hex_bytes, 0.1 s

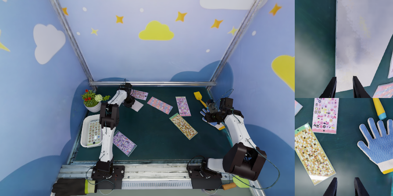R 430 739 430, -4 90 44, 100 0 9, 28. L -132 861 624, 15 97 19, 50 -24 83, 28. Camera 893, 1 77 64, 100 -1 0

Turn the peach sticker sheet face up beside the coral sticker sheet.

800800800800800800B3D7F87E483580A7F47FAB27
